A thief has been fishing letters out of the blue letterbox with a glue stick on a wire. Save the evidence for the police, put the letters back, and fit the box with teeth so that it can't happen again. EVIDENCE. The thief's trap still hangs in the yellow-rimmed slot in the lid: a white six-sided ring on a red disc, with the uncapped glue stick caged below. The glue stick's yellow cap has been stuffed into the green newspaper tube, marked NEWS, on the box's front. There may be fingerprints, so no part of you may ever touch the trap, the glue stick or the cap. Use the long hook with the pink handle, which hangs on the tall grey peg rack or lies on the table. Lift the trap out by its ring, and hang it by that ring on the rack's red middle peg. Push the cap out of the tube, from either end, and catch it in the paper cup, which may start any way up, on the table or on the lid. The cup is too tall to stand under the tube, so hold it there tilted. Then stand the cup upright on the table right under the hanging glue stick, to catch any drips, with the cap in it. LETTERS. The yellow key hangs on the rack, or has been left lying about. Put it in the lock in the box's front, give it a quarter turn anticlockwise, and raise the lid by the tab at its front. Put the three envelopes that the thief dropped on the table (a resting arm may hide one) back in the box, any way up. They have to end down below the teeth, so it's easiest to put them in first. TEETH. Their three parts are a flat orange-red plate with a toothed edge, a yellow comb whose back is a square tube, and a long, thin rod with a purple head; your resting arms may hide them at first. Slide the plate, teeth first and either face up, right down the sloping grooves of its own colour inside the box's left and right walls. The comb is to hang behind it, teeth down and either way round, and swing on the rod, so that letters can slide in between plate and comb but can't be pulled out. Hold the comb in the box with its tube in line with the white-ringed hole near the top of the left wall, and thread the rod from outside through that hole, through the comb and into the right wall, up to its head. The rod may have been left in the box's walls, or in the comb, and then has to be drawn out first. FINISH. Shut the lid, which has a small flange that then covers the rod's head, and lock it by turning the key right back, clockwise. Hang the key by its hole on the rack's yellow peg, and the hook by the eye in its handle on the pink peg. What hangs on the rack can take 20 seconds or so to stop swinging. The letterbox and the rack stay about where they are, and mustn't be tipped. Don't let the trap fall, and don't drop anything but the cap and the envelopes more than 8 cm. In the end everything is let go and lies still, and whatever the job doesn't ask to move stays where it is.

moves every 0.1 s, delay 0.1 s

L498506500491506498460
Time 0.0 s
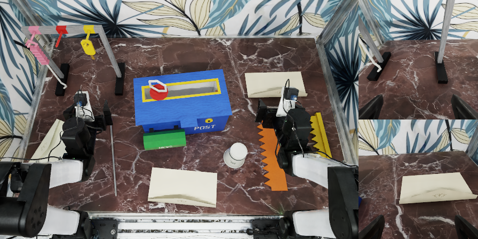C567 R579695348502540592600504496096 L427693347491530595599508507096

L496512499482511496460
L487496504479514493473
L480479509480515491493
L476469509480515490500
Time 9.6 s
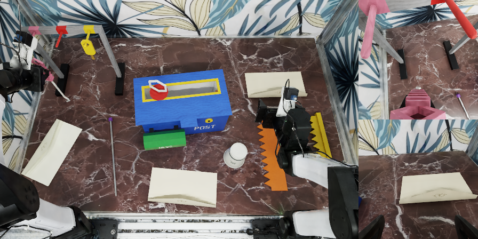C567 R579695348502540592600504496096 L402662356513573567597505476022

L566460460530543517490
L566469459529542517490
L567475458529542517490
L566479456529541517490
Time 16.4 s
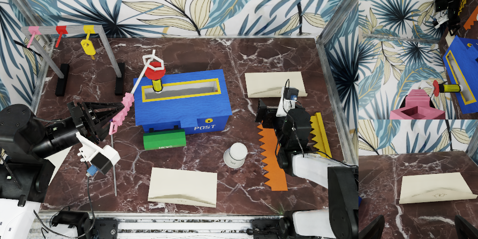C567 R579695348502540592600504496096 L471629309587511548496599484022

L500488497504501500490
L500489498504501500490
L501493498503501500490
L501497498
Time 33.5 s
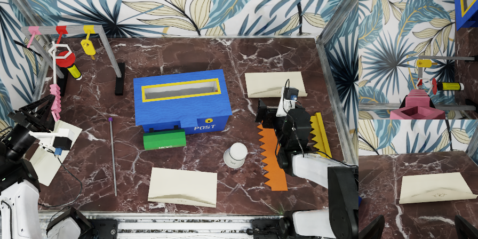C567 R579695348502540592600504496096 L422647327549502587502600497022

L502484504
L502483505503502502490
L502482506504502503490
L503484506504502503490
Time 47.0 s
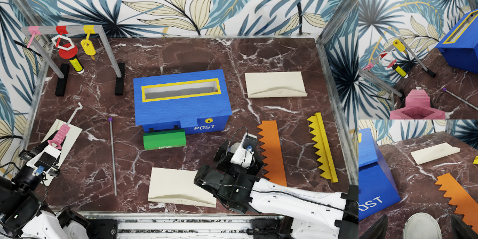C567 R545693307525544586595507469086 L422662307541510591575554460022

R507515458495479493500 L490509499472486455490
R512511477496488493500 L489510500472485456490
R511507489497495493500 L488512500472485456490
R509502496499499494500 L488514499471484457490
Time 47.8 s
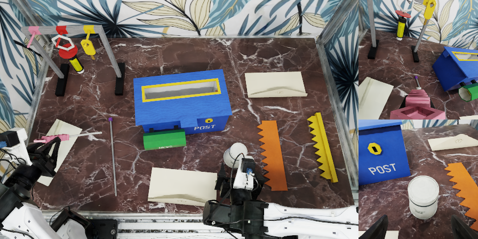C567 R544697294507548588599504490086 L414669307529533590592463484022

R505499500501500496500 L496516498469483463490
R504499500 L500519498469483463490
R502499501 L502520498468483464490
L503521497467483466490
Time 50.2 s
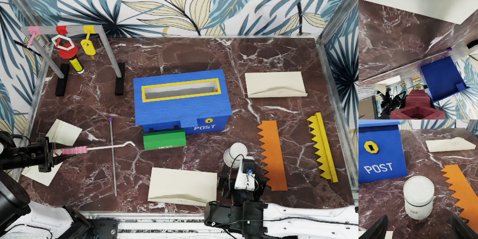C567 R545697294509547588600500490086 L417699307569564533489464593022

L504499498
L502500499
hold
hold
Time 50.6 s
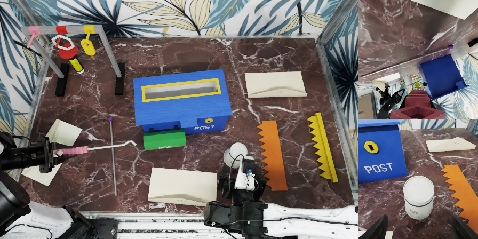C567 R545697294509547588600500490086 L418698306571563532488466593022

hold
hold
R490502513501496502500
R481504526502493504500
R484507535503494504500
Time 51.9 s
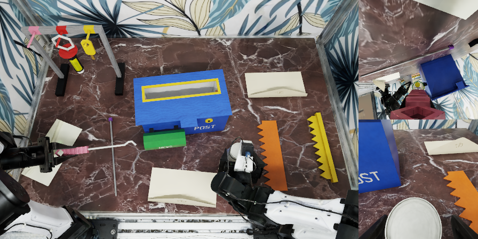C567 R548704308511545588599499489086 L418699306571562532488466593022

R494502501498497501500
R495502501
R497501501
R498500501500500501463
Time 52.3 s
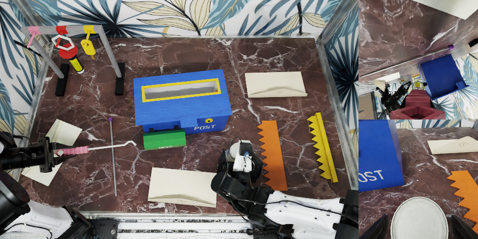C567 R546704308508546588600499491086 L418699306571563532488466593022

R499500501500500501463
R500499501500501500481
R500499501500501500491
R500499501501501500491
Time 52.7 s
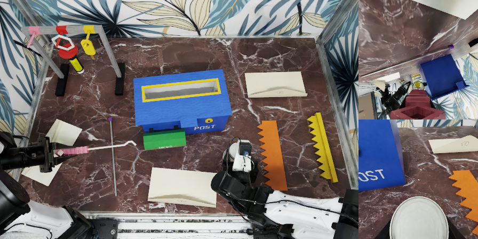C567 R546705308507547588600500492059 L418699306571563532488466593022

R500499500500501500491
hold
hold
R502500499500500499490
R504502499499500498490
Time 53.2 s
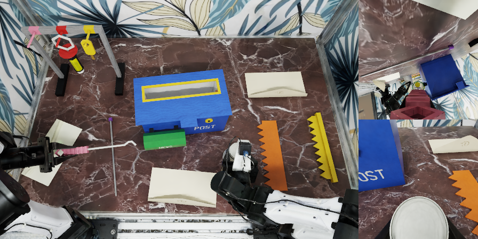C567 R546705308508547588600499492059 L418699306571563532488466593022

R506497497498500496490
R508491496497500494490
R504476498499500498490
R497462502502500503490
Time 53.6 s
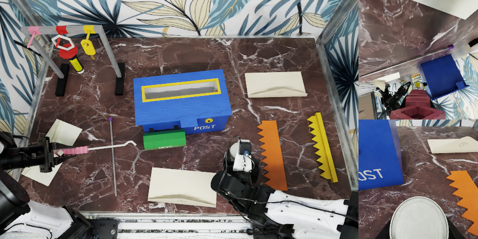C567 R547703307509548587600497492059 L418699306571563532488466593022

R497470502502500503490
R500485500
R505500497499500497490
R504502497499500497490
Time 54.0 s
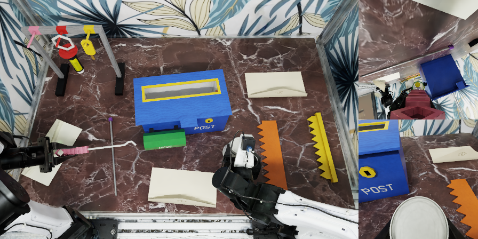C567 R545694308507546588600502491059 L418699306571563532488466593022

R503500499
R502499500
hold
hold
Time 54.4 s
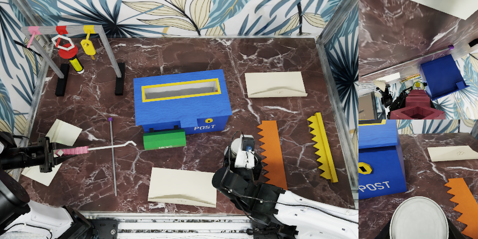C567 R546695308508547588600499492059 L418699306571563532488466593022

R484498505500502518490
R469497510498504535490
R456496514497505548490
R449493517497504554490
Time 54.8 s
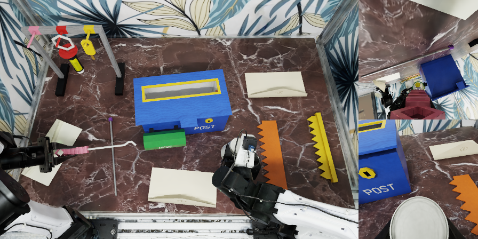C567 R543695309504548587598514488059 L418699306571563532488466593022

R449489515498501557490
R451487512498498558490
R458487508498495558490
R465492504496492557490
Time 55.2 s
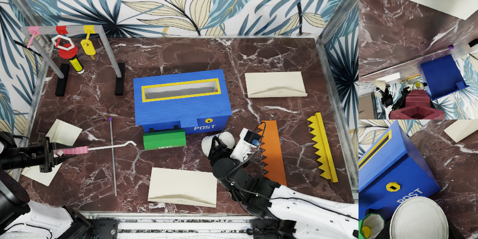C567 R533693314483546587579559484059 L418699306571563532488466593022

R474495502494490555490
R477492501493489555490
R482489499491489555490
R485486498490489554490
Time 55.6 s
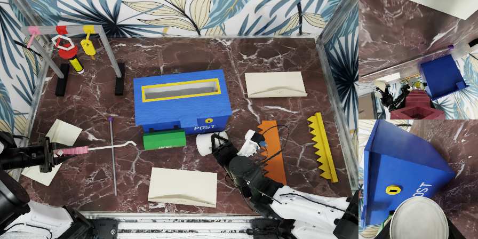C567 R531697315462540583543587477059 L418699306571563532488466593022

R491483498488490552490
R496481499487491550490
R490483501489492542490
R482488503490493534490
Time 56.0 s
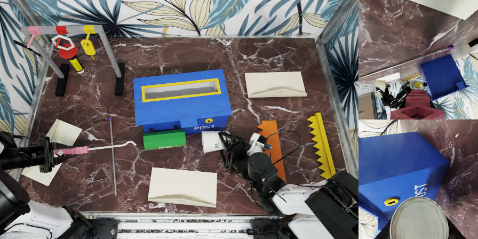C567 R535700317448533579501593463059 L418699306571563532488466593022

R471490501495492521490
R466488502500493512490
R472484502504494508490
R483489501504496505490
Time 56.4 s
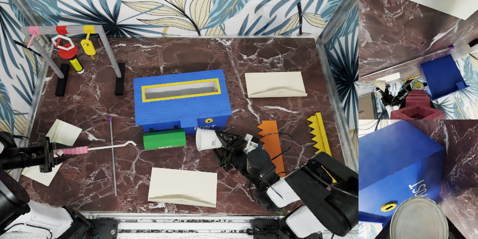C567 R527700318438528573486588454059 L418699306571563532488466593022

R494493501502499503490
R496494500502499503490
R495494500502498503490
R495494499503498502490
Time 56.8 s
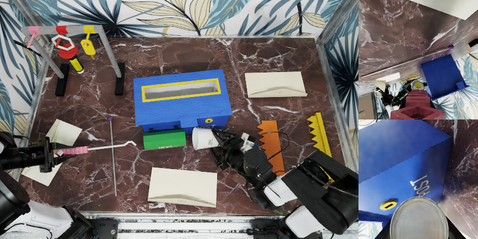C567 R527700319439528574485588454059 L418699306571563532488466593022

R495494499503498502490
R495495499502498502490
R497497500
R498498500
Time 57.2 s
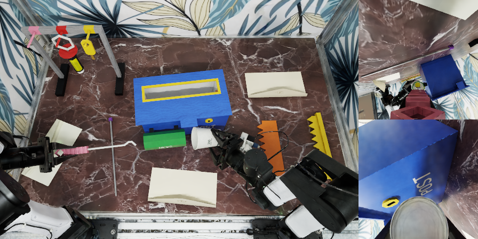C567 R526699319438525574484588456059 L418699306571563532488466593022

hold
hold
hold
R497501501499501499490 L503500501501499501490
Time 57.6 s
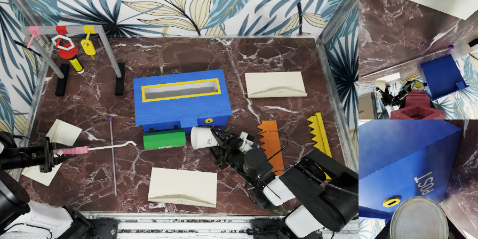C567 R526698319437525574484589457059 L418699306571563532488466593022

R494502503 L505500503
R490502503498502499490 L509500503
R491505503497503498490 L511499502
R491508502497503498490 L512497501
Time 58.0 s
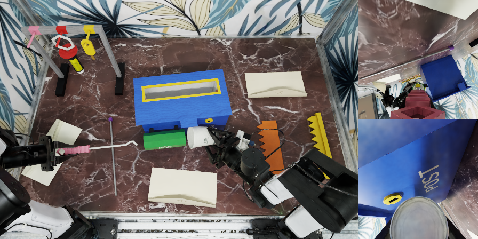C567 R522696319435522573483589458059 L420700307571564531490466593022

R491508502497502498490 L512497502502498499490
R494508501497502498490 L512496502502497499490
R495506499497500498490 L513496503502496498490
R495506499498500498490 L517495505502496498490
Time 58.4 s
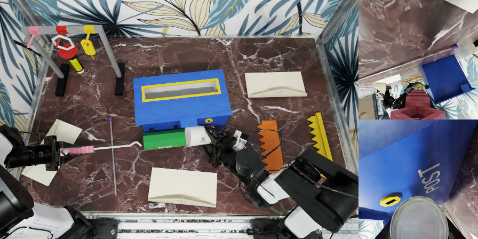C567 R521697320438523575482589458059 L422700307570564530491466594022

R495506499498499498490 L521495507502496498490
R495506499498499498490 L525495507502496498490
R495506499497499498490 L525494508502495497490
R495506499497499498490 L524494508502495497490
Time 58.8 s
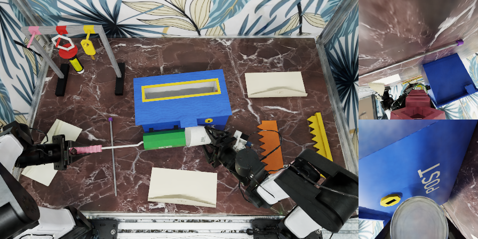C567 R521697320439523576482589458059 L430700308570565530491466594022

R495506499497498498490 L523494509502495497490
R495506499498498498490 L524495508502495497490
R495506499498498498490 L524495508503495497490
R495506499498498498490 L524494509503495497490
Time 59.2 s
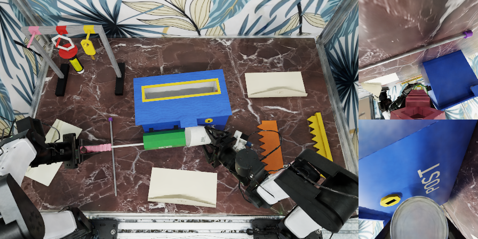C567 R521697320439523576481589458059 L437700309570565530491467594022

R495506499498498498490 L523494510503495497490
R495506499498498498490 L523494510503496497490
R495506499498498498490 L523495510503496497490
R495506499498498498490 L523495509503496498490
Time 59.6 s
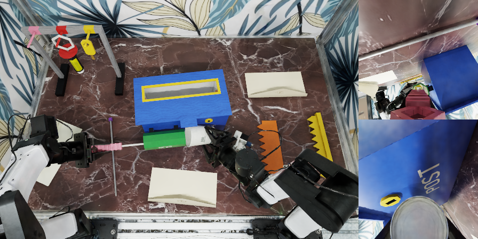C567 R521697320439523576481589458059 L445700309570564530490467594022

R495506499498498498490 L522495509503495499490
R495506499498498498490 L521496510503495499490
R494506498498498498490 L520496511503495499490
R495503497498497499490 L521498508503497500490
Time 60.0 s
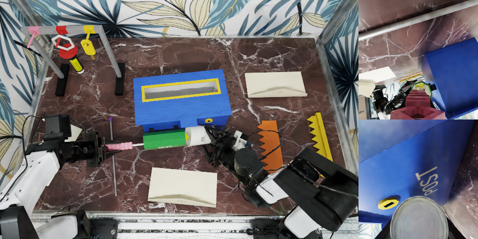C567 R521698321440524576482589458059 L454699310571563529490467594022

R495502497499497499490 L522498505503499500490
R495502497499497500490 L514497505504498500490
R495502497499497500490 L505496506504497500490
R495501496499497500490 L499497504504498500490
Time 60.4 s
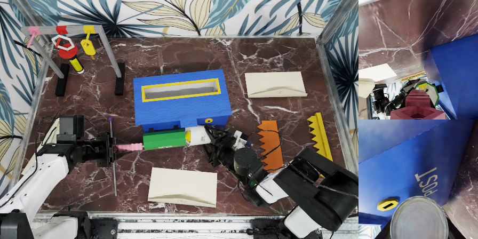C567 R521698321440525576482589457059 L461700309572564527492469595022

R495501496499497500490 L499498500504500500490
R495501496499497500490 L488498495504503500490
R495501496 L476498489504505500490
R496500496 L462497487504505499490
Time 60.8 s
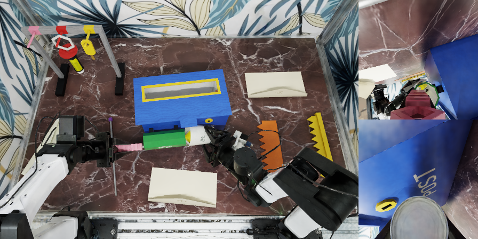C567 R521699321440526576483588457059 L460700309572564528492468594022

R496499497 L455497486504506500490
R496499497 L453497486503506499490
R497499497 L455495486504507499490
R497499497 L455493487505506498490
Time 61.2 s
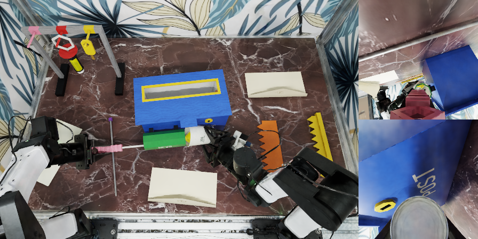C567 R521699321440526576483588456059 L442700308570565529491468594022

R497499497 L456493486504506498490
R497499497 L452494491503502498490
R497499497 L449496496502499499490
R497499497 L467497496
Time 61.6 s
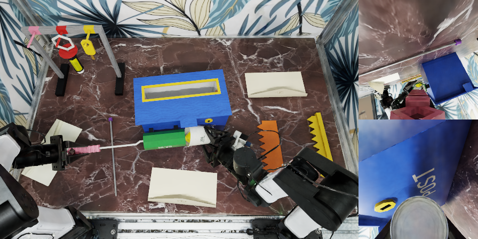C567 R521699321440526576483588456059 L424699308570564532489465593022

R497499497 L486497494
R497499497 L502497491
R497499497 L504497493
R497499497 L503498495
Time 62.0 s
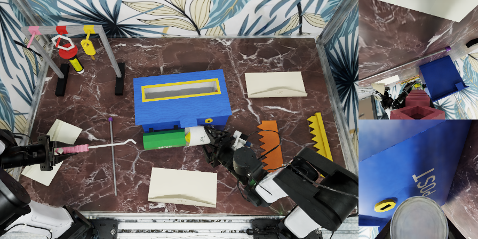C567 R521699321440526576483588456059 L418699308570563533489464593022

R497499497 L502498496
R497499497 L502499496
R497499497 L501499498
R497499497
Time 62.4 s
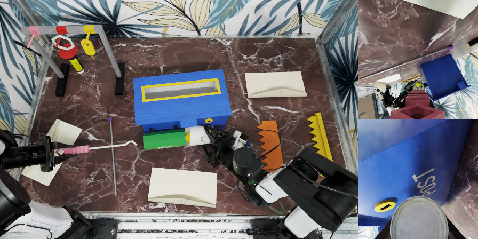C567 R521699321440526576483588456059 L418699307571563532490464593022

R497499497
R497499497
R497499497
R499497497501498501490
R501495498502497502490
R502493498503498503490
R503491498504498503490
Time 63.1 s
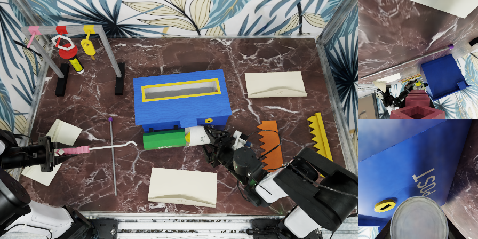C567 R521699321440526576483588456059 L419699307571563531490465593022

R504488498505499503490
R505485498506500504490
R509484497507502505490
R514483496507504506490
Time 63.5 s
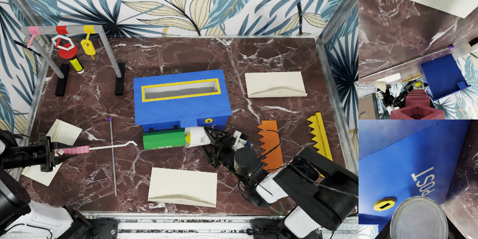C567 R521699320439526575483588456059 L419699307571563531490465593022

R517482497507506505490
R520485498507507505490
R523488499506509503490
R526489500505510502490
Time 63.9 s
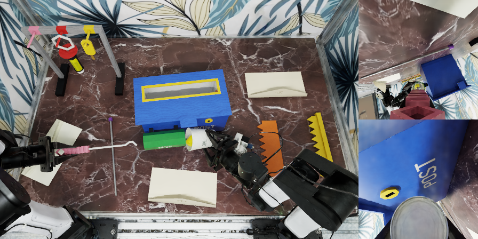C567 R522696317436520574481589460059 L419699307571563531490465593022

R528493501503511501490
R528494501503511500490
R525494503503511501490
R523495506503511500490
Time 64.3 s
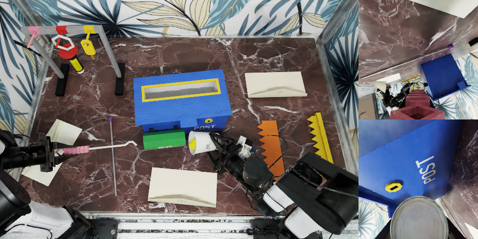C567 R524696314436520574481589460059 L419699307571563532490465593022

R521494509503511501490
R520495509503511500490
R520496509502511500490
R520497509502511500490
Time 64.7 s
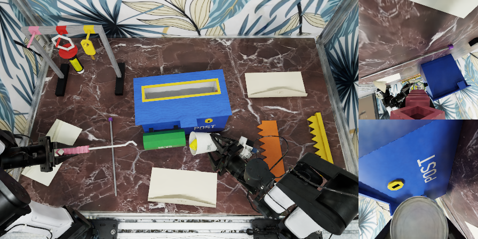C567 R525695314436518575480590461059 L419699307571563532490465593022

R517497508502510500490
R513496507502508500490
R508497505501505500490
R505498503
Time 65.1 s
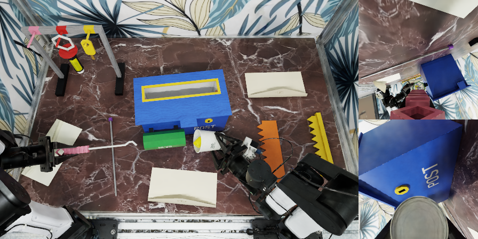C567 R528694315441517579477590463059 L419699307571563532490465593022

R502501501
R500504499
R499504499
R499504499
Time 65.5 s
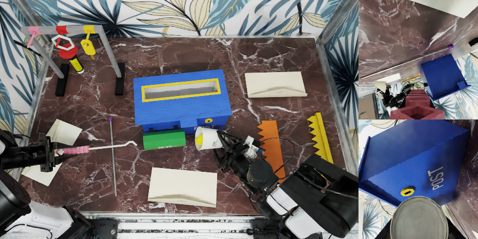C567 R530693316443516581476591465059 L419699307571563532490465593022

R499504499
R499504499
R499503499
R499503499
R499502499
hold
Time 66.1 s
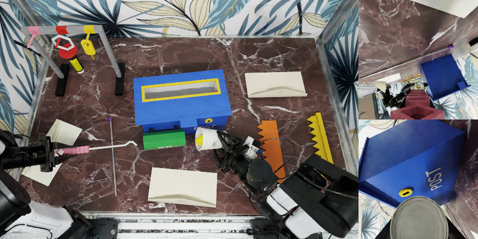C567 R530694316443517581477590464059 L419699307571563532490465593022

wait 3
R491500491497489503490 L492494507506507510490
R482500483494477507490 L483487514511514519490
R482501475490468509490 L474477525517521529490
R482500468488461511490 L470470532521525534490
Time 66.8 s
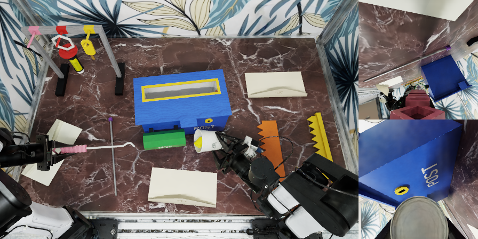C567 R528695315435518574478588459059 L415697309566568532498459591022

R479495464486458509490 L473468532521527535490
R474488462484456509490 L474468531520527535490
R465475465484460506490 L475468531520527536490
R461471467482464502490 L475466533520527537490
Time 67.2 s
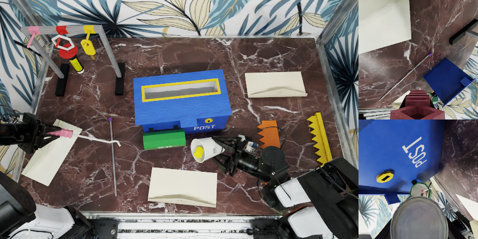C567 R524693309413518547486581443059 L406686320548580535536446576022

R463470462480468498490 L475465534521528538490
R466470458478471494490 L474463537522528539490
R472467455478472492490 L473462539522529540490
R475461455480472491490 L473460542522529541490
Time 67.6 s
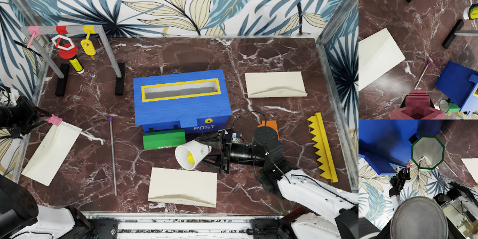C567 R511678301403519515504574433059 L401677328531587540570451553022

R478452458482472491490 L474458546523529543490
R479445460484471491490 L474458549523529543490
R481438463486471493490 L476460555521527542490
R481438465486471494490 L477459561521526540490
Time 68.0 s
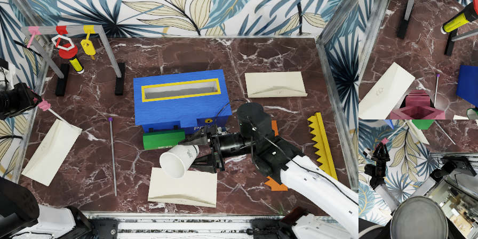C567 R502657293404524486526566430059 L396667338513586549594473523022

R482448473490476496490 L482471567516518530490
R482454480494481498490 L486487568511511519490
R491474485496488499490 L490498558507506511490
R497488488496492499490 L493499547506504507490
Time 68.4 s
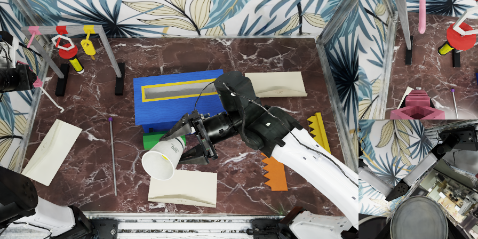C567 R493637289410524464542563435059 L393662355503582557600495503022

R502499489496495499490 L494494533507502506490
R501499492497496499490 L495488525508502506490
R500497494499496501490 L496488521507502505490
R499497494499497501490 L496489520507502505490
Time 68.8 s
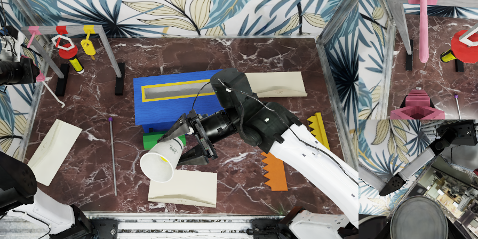C567 R494638288411524462545560434059 L392663358503582557600495502022

R499496496500497501490 L496489520507502505490
R499495497 L497492519506502505490
R499496499 L497493517506501504490
L497494512504501503490
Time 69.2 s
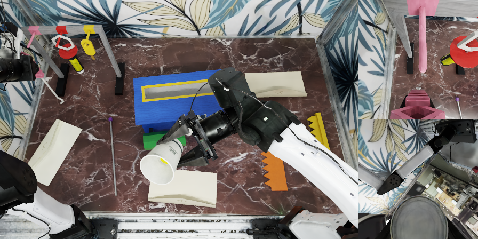C567 R493637286412524460546560435059 L392661361502580559600497501022

L497496507503500502490
L498497503
hold
hold
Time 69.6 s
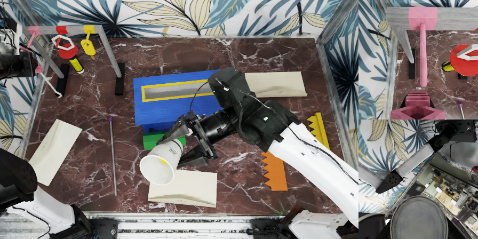C567 R493636286412524459546560435059 L391660364500578562600500500022

L501501499
L501501499
L501501499
L501501499
L501501499
L501501499
L501501499
L501501499
L500501498
L500501498
hold
L500501499
hold
L501502501
L501502504
L502502507
L502502509
L501502510
